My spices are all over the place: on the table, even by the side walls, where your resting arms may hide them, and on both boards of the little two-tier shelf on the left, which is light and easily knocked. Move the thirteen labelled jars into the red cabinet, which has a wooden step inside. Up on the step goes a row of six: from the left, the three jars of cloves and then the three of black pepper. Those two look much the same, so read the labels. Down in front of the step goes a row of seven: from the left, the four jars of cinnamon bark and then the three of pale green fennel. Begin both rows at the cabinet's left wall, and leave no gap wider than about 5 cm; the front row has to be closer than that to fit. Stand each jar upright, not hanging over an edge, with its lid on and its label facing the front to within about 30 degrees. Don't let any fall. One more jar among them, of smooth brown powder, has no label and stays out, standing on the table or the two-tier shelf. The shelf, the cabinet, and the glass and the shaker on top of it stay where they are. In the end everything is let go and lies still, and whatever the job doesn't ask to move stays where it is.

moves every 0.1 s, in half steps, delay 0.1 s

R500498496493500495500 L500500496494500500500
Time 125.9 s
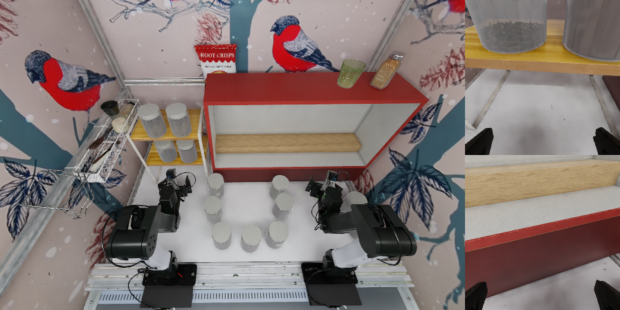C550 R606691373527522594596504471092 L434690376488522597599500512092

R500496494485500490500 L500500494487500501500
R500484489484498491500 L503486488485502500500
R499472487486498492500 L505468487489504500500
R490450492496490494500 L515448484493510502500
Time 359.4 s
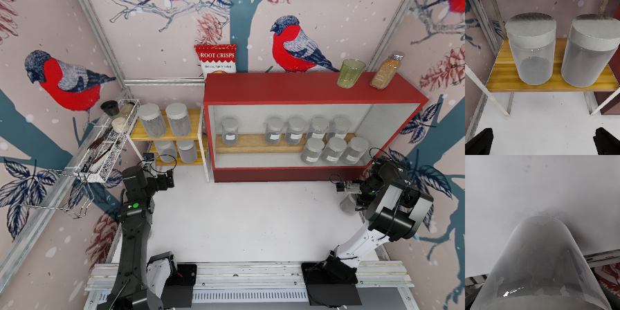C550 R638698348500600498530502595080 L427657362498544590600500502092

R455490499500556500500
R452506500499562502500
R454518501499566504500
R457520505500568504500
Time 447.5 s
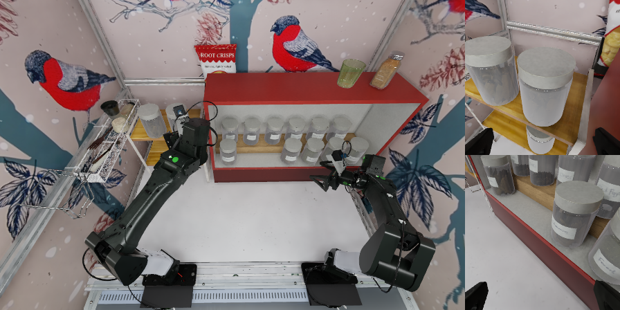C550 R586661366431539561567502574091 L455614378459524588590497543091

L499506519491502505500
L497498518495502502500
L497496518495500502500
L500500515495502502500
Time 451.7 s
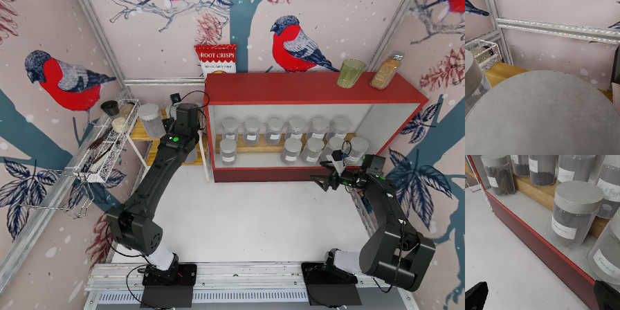C550 R586661366431539561567502574091 L446619399458528586590502543080

L496480500500498500504
L498476499
L500472496
L498476493
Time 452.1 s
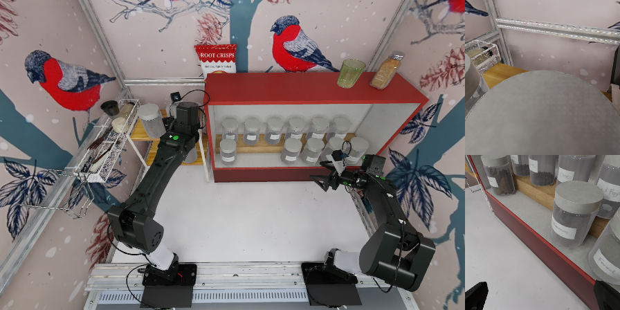C550 R586661366431539561567502574091 L446619400458528586590502543080

L497480490
L498482493
L498484493
L498482493
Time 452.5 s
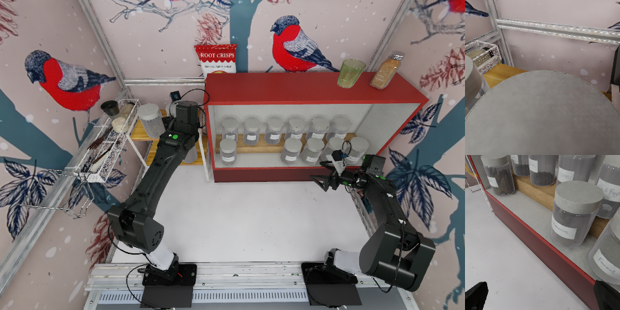C550 R586661366431539561567502574091 L446618400458529586590503543080

L498482493
L498482495
L498488495
L497492497
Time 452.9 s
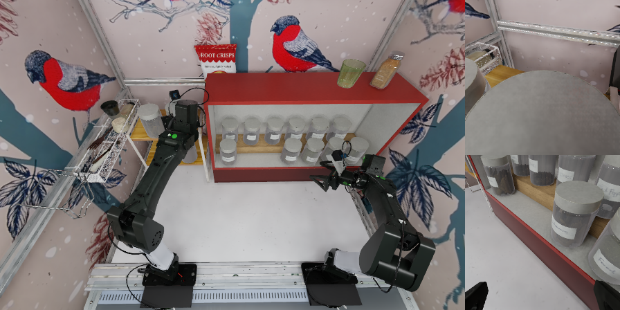C550 R586661366431539561567502574091 L446617399458528586590502543080

L497498497
hold
hold
hold
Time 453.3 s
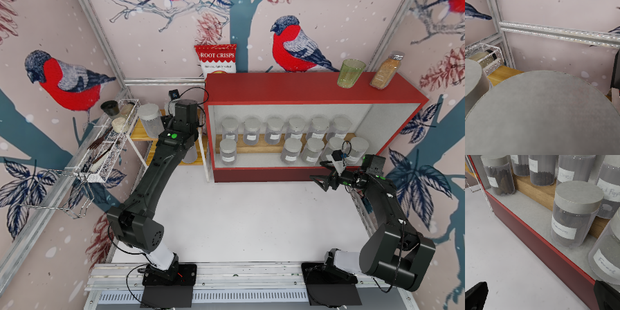C550 R586661366431539561567502574091 L445616399457528586590502544080

hold
L511498472
L522496444498502499500
L531496428498512499500
L531490422496522499500
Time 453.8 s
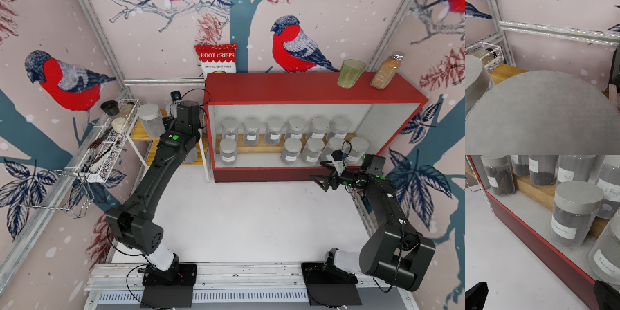C550 R586661366431539561567502574091 L448616396458528586590503543080

L516482422498528499500
L512482427500536500500
L532492431503546499500
L557498437506554500500
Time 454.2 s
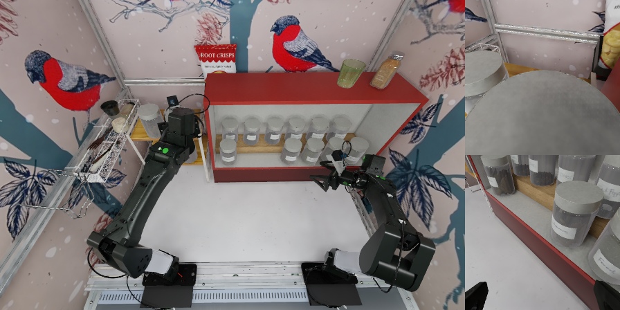C550 R586661366431539561567502574091 L450612382471527592595500530080

L574512450507558498500
L585522460507562498500
L591536472506562500500
L593540477508562501500
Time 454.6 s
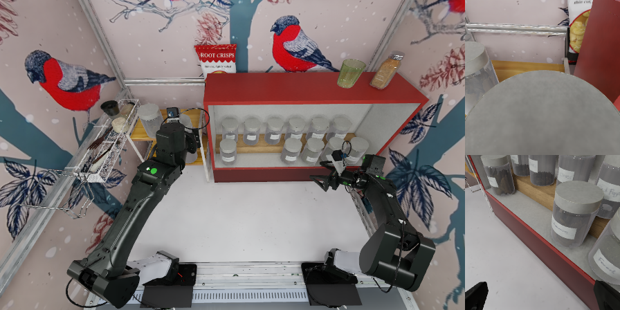C550 R586661366431539561567502574091 L458615373495527596600499506080

L595542482509560499500
L594538486512560498500
L591532487513558499500
L590530484514558497500
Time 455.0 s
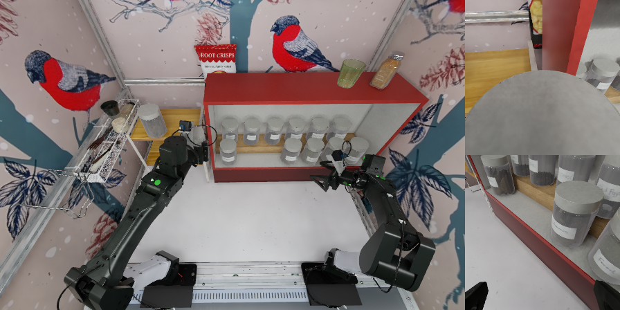C550 R586661366431539561567502574091 L468625371515528595599500484080

L590530484514558497500
L592532485514558497500
L591536482514558497500
L591540482514558497500
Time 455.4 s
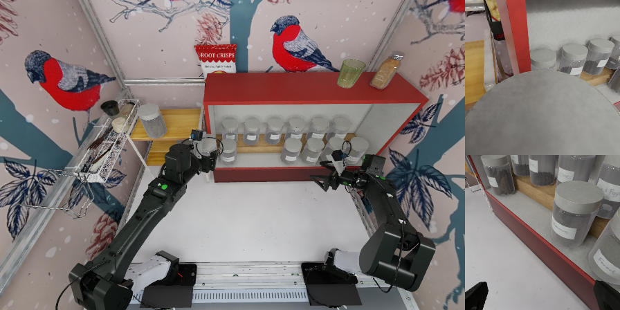C550 R586661366431539561567502574091 L478634370536528589593499462080

L591544482512558496500
L589546482512558498500
L588548479512558498500
L586546474514558497500
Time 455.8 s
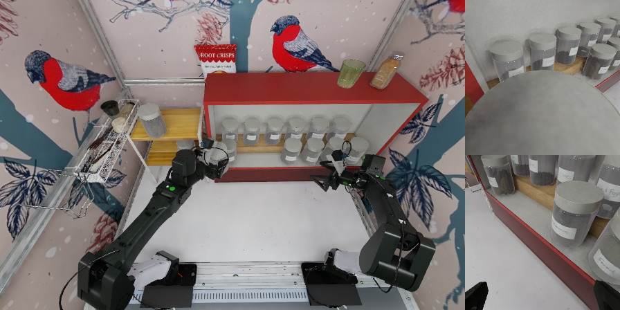C550 R586661366431539561567502574091 L488643369556528578582499442080

L583548470512558496500
L582548468512558496500
L578550466512558496500
L577552464512558496500
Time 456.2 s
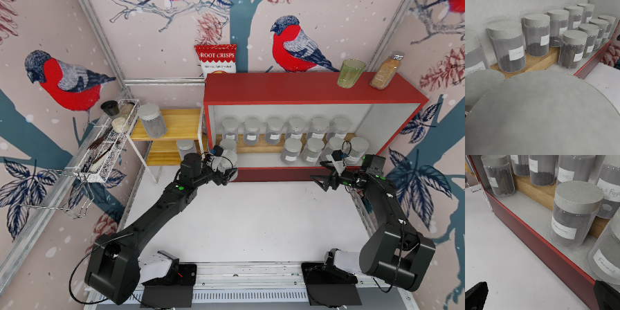C550 R586661366431539561567502574091 L500655367574528562564499423080

L574556460510558496500
L573556458510558496500
L571550457511558494500
L570542459513558494500
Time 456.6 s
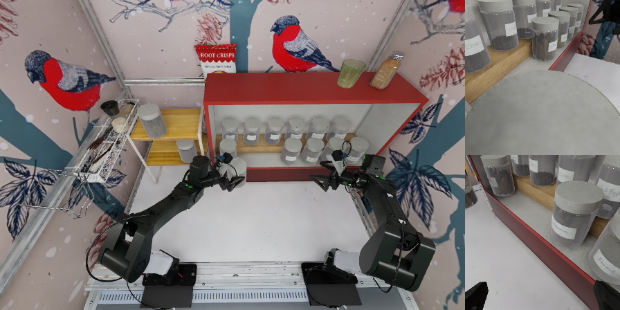C550 R586661366431539561567502574091 L509665364585528543546499411080

L567542460513556494500
L566542459512556492500
L565540461512556492500
L561542460512554492500
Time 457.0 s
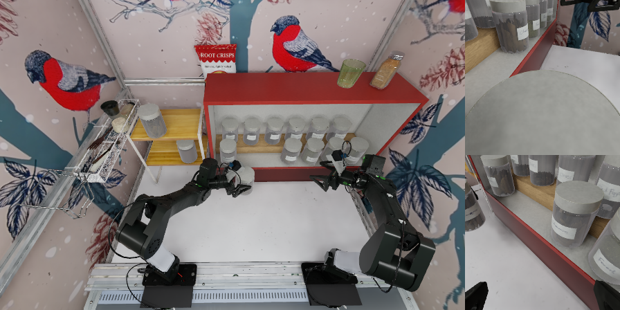C550 R586661366431539561567502574091 L518677361593529524526498403080

L559546459510552491500
L556550456507552492500
L553554459506550491500
L548554461504546491500
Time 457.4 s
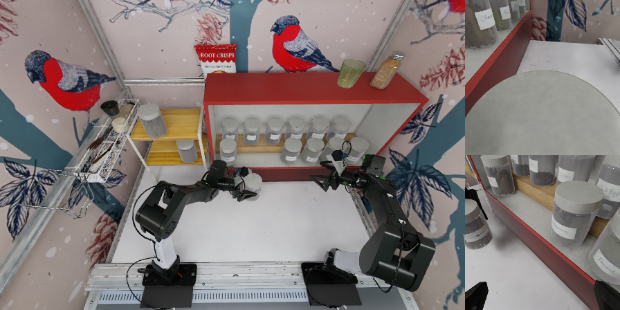C550 R586661366431539561567502574091 L527687359595529505506498400080

L531534465504536491500
L524532467502532490500
L519526469502528490500
L522528472501526492500
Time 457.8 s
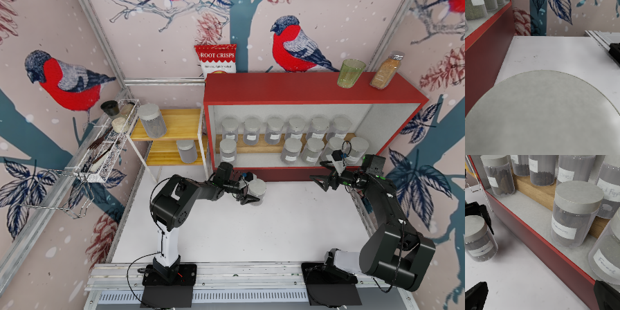C550 R586661366431539561567502574091 L531694357596529496497498400080

L516528470500524494500
L510524474500520494500
L504518480500514494500
L500518483500512496500
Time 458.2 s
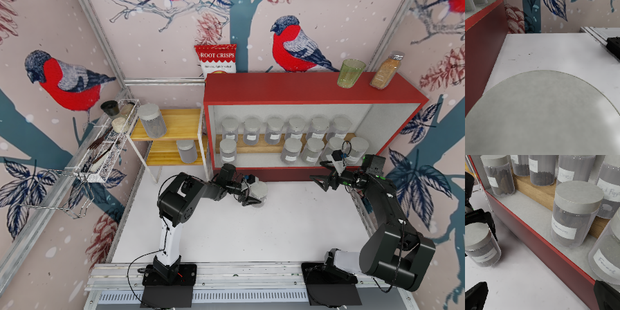C550 R586661366431539561567502574091 L533699357595529492492499400080

L500516485500510496500
L499518487500510496500
L498520488499508497500
L497518490499508497500
